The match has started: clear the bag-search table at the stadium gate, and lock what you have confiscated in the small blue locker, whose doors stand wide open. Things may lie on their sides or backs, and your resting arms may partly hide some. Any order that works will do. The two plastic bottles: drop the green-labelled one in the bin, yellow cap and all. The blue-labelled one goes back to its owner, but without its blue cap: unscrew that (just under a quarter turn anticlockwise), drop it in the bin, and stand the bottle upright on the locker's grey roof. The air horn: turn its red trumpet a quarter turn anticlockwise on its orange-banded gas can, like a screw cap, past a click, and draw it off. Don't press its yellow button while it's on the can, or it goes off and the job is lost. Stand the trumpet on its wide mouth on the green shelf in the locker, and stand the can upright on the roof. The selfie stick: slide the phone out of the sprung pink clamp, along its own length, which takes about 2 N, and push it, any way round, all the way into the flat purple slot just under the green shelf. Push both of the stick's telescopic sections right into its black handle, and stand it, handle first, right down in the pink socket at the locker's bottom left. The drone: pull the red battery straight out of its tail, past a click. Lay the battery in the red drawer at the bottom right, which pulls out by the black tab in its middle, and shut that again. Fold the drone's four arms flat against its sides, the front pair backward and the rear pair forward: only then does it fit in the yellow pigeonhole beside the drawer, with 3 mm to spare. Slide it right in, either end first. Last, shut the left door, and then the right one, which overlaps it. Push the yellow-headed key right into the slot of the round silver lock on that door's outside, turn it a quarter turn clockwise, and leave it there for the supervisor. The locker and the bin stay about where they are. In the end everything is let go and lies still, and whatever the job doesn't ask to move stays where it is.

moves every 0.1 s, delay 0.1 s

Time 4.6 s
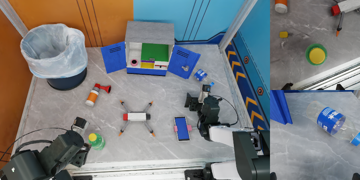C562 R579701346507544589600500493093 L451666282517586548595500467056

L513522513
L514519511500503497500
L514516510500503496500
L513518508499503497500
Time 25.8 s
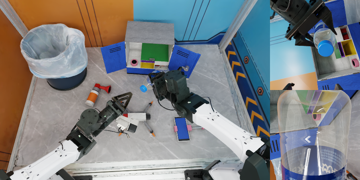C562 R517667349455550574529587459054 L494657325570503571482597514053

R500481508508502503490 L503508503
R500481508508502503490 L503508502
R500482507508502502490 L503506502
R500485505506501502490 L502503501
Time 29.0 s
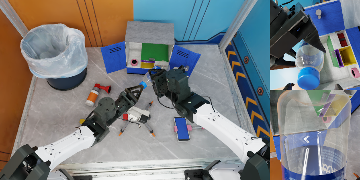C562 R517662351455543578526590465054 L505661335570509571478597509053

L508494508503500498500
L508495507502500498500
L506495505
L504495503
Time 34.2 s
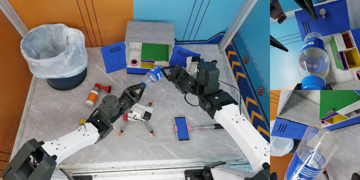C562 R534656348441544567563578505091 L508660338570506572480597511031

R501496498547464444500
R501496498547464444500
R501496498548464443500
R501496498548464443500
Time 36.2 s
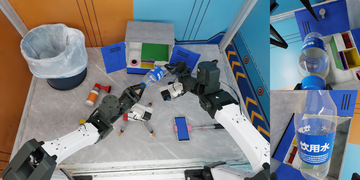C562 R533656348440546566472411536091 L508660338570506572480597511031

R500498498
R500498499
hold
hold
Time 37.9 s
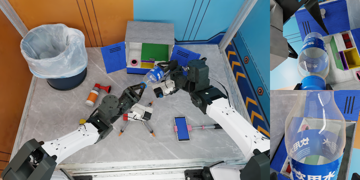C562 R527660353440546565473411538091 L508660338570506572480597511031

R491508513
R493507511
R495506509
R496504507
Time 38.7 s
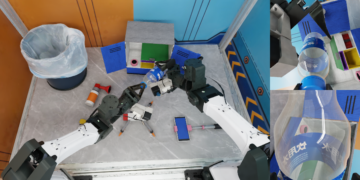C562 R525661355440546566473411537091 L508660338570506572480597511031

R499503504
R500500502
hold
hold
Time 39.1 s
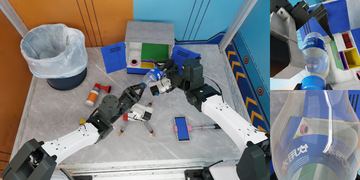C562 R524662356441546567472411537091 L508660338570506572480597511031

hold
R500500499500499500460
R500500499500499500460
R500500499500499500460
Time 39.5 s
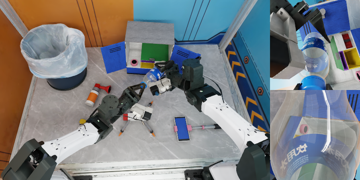C562 R524662356441546567473411537065 L508660338570506572480597511031

R500500499500499500460
R500501499500499500460
R500501499500499500460
R499501499500499500460
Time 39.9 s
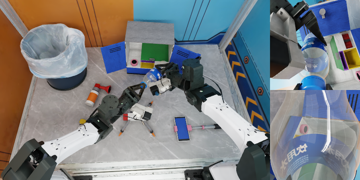C562 R524662356441546567473411537054 L508660338570506572480597511031

R500501499
R500500499
R499501499
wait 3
L500500501485499485490
L500500501470498471490
L501500500457497458490
L501501500450497451490
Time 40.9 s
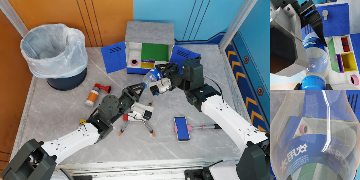C562 R524662356441545567473411536054 L508659338569506572494600498031

L501501500446497448490
L500501501445496446490
L501501500444496446490
L501501501444496446490
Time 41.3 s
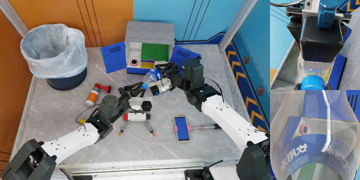C562 R524662356440545566472411536054 L508659338569505572542579454031

L501502500454497456490
L501503500464497466490
L501503500477498479490
L501503501487499488490
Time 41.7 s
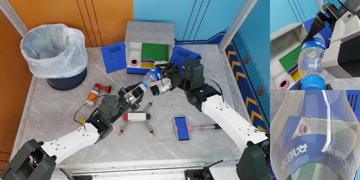C562 R525661356441545567472411536054 L508659338568506573568531434031

R499501499 L496503498493499494490
R499501499 L494503495496500497490
R499501499 L492502493
L492502493
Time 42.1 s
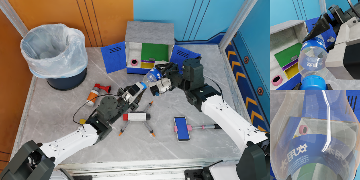C562 R524661356440545566472411535054 L507659337568505573571520432031

R503502501 L493503494
R504502502 L493503495
R504502502 L493503495
R503502502 L494504497
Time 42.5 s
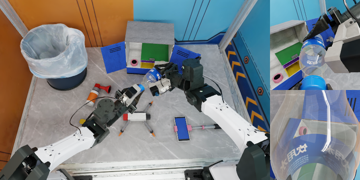C562 R523661356439545565472411535054 L505658334568505573571519433031

R503501501 L496505498
R503501501 L499507500
R503501501 L500507500
R502501501 L500507500
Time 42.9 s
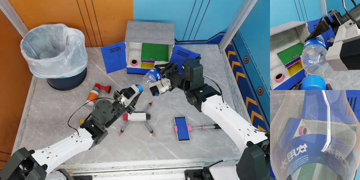C562 R524661356440545566472411535054 L503657334568504573572519433031

L500507500
L500507500
L500507500
L500506500
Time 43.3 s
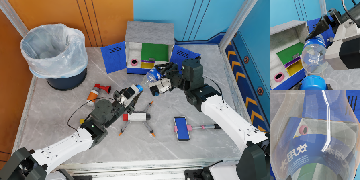C562 R524662356440545566472411536054 L503658334568505573571519432031

L500505500
L501503500
L501502501
hold
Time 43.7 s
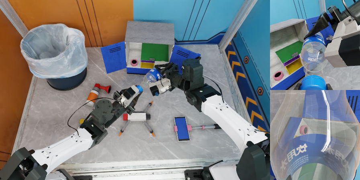C562 R524662356440546566472411536054 L503659334568506573571519432031

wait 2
R501493502498502505490 L487496498499498500490
R503486505496505510490 L473490496499496500490
R504482506495506513490 L464486493499495500490
R505476508495506515490 L462476500499495499490
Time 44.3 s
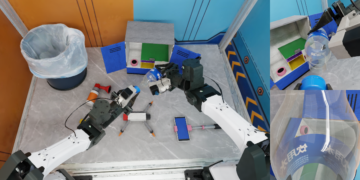C562 R524662356440545566477411540054 L499659333566508575573519434031

R504472508496506516490 L466476509498495499490
R503471507496505517490 L467480516496495499490
R501476505497503514490 L479484512496497499490
R501475505497503514490 L481475512498497498490
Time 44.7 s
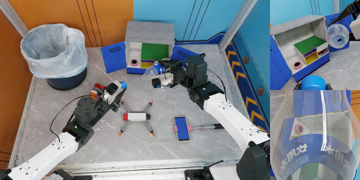C562 R526657358440542568492412547054 L486654336560510580578517440031

R501472506498504515490 L479468513499497497490
R502469507497505516490 L473462518499495496490
R502474506499503513490 L478467514500496496490
R502472506499504514490 L480468512500497497490
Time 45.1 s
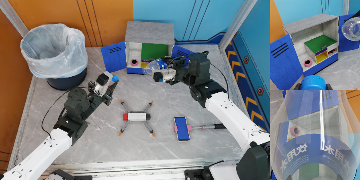C562 R527653360439539569505415552054 L477649342555512583582515444031

R503472506498504515490 L478470512499497497490
R503468508498505516490 L472465517499495497490
R502469507500503513490 L478469513500496497490
R502471507500504514490 L480472513499497498490
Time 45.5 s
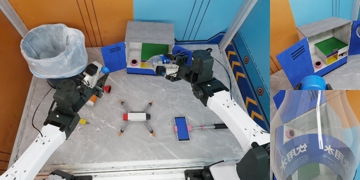C562 R529649362439535571518419556054 L468642347550512586585513449031

R502472507499504514490 L479475514497497498490
R503469508498505516490 L472472519497495498490
R503470508500504513490 L480477515498496498490
R504470507500504514490 L480482515497497498490
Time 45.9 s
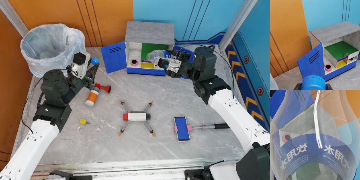C562 R529644363439532573530425558054 L459635352544512589588511454031

R504472508499505514490 L478485518496497498490
R505469509499505516490 L470481523496495498490
R504471508501504513490 L477482517498496498490
R505471508501505513490 L479486516498497498490
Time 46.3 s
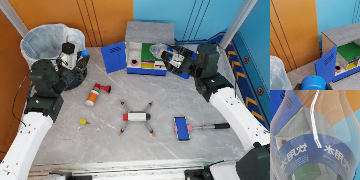C562 R531640365440529575542432560054 L450631358539515591591509460031

R505470509500505514490 L476489518498497498490
R506466511500506516490 L469489524498495498490
R506470509501505513490 L475490518498496498490
R507471509501506513490 L478492517499497498490
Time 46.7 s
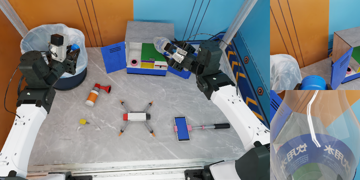C562 R532636367441525576553441561054 L440630364533518593593507465031

R507471510500506514490 L476494518499497498490
R509468512500507515490 L470495524499495498490
R508471510501506512490 L475496519499496498490
R509473510501506513490 L476496518499496498490
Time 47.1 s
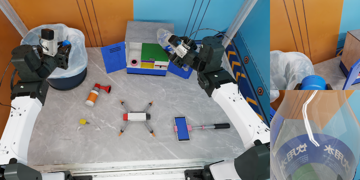C562 R533632369442522578562450561054 L430631370528520594595505470031

R509473511500507514490 L475496519499496498490
R511472514499507515490 L468495524500495498490
R510473511501506512490 L475496519500496498490
R510473511501506512490 L476498519499496498490
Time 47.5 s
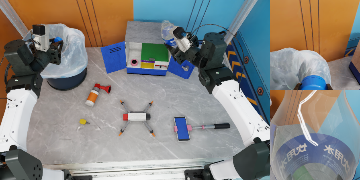C562 R534629373444520580571461559054 L421633376522522595597503476031

R509476512500507513490 L475497520499496498490
R509474516499508515490 L469496525500495498490
R508477513500506512490 L474497519500495499490
R508479515500507513490 L475500519499495499490
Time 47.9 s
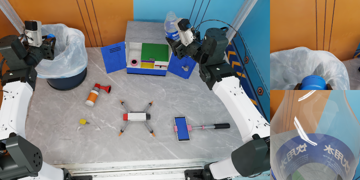C562 R536625376446517583578473556054 L411635382517524596598502482031

R507480517499508515490 L474499520498495499490
R506480519499508515490 L471496522499494499490
R504480523498509518490 L467499522499493499490
R501481527497510521490 L467503521498493498490
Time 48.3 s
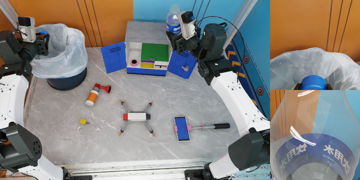C562 R537624381450516585584486552054 L402636388513526596599501487031

R497485534499508516490 L478501516499495499490
R494492539501505511490 L488498509499497499490
R491496538503503506490 L496495503
R493493525504501503490 L498491502
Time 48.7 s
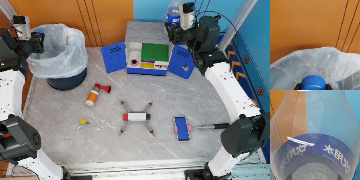C562 R536626393455515588589501546054 L396639392510529595600499490031

R494495516505501502490 L498491503502498500531
R495493509507500501490 L498492503502498500531
R494494509508500501490 L498493503502498500526
R494497510508500501490 L499495502
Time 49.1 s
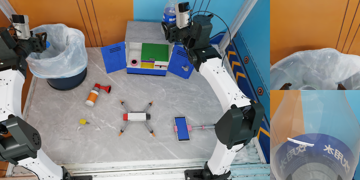C562 R535630399455516588589503545054 L395637392509528596600499491060

R495496508506500501490 L499499502
R496498505506500501490
R497498503505500501490
R497498503506500500490
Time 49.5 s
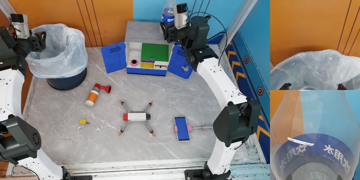C562 R534633401455515588589503545054 L395637392508528596600499492060

R497499503505500500490 L501498500
R497500503505500500490 L500498500
R497502503505500500490 L500498500
R497500503505500500490 L500498500
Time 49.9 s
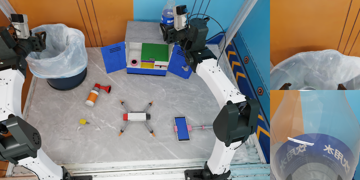C562 R534635401455514588589503545054 L395637392507528596600499493060

R497497503505500500490
R497494502505500500490
R497492501505500500490
R497492501505500500490
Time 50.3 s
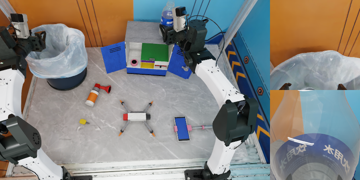C562 R534637402455514588589503545054 L395637393507527596600499493060

R497493501505500500490
R498494501504500500490
R499496501503501500490
R500498501
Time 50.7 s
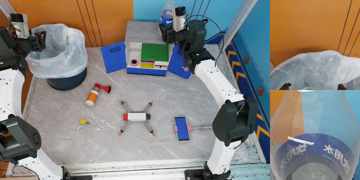C562 R533635402455511588589502545054 L395637393507527596600499493060

hold
hold
hold
R500504500
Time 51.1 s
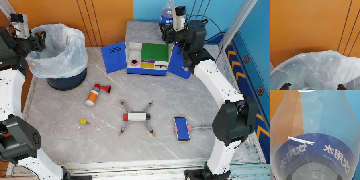C562 R533635402456510589590502544054 L395637393507527596600499493060

R500507500
R500506500
R500506500
R500505500
R500504500
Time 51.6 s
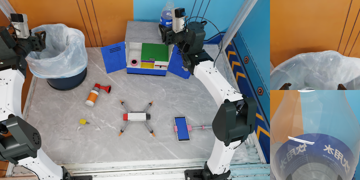C562 R533637402456511589590502544054 L395637393507527596600499493060

R500505499
R500507500
R500506500
R500509499
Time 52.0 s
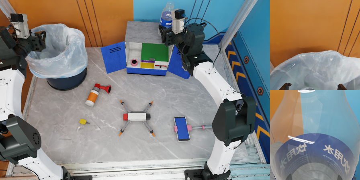C562 R533638402456509589590502544054 L395637393507527596600499493060

R500512499
R500512499
R500512499497499499490
R500512499496499499490
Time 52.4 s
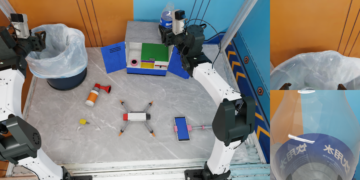C562 R533638402456506589590501544054 L395637393507527596600499493060

R500512499495499499490
R500512499495499499490
R500512499495499499490
R500512499495499499490
R500512499495500499490
R500512500495500499490
R500512500496500499490
R500500500500500500490
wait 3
R500500500500500500536 L510493491496501502500
R500500500500500500536 L520486482492501504500
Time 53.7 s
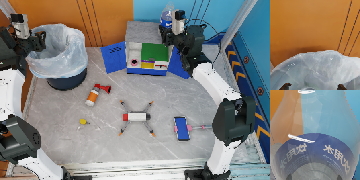C562 R533638402456506589590501544056 L395637392507527596600499493060

R500499500500500500530 L528479473489500505500
R500489501504500501500 L525470474493500506500
R500482501507500501500 L525467469494499507500
R500482501507500501500 L524476466492498507500
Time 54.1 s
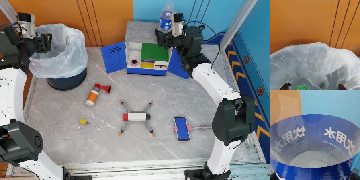C562 R533643402456512589590502544088 L403636388510537592599500490060

R500482501507500501500 L527486464489498508500
R500484501506500501500 L523490471490499507500
R504477494504500501500 L522491470490498507500
R508470487 L521492467490497507500
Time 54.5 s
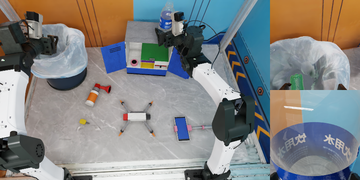C562 R533640402456509589590501544088 L413633380509546589599503489060

R511462481 L525493462488497508500
R510461479 L521490467491498507500
R515460469 L520491467491498507500
R517466462 L519495466490497508500
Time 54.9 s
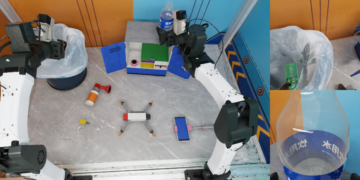C562 R534636400455508589589501545088 L423633372507555583599507487060

R519476455 L523498462488497508500
R516484464 L519496468491497507500
R512490468496498501500 L515503468491496506500
R510495470492497502500 L512511468490495507500
